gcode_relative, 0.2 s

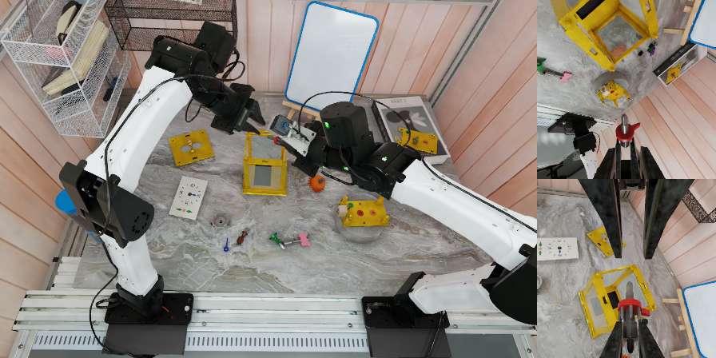R 298 -9 287, 61 61 -51, 79 -42 44, 10. L 324 56 309, 12 -61 -78, 79 -42 45, 19. Camera -151 41 839, 54 -2 -84, 1 -100 2

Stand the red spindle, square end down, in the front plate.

T1 G91 G1 X-0.1 Y0.2 Z-0.5 A0.0 B0.0 C0.0 S0.0
T2 G91 G1 X0.3 Y0.1 Z0.2 A0.0 B-0.1 C0.1 S20.4
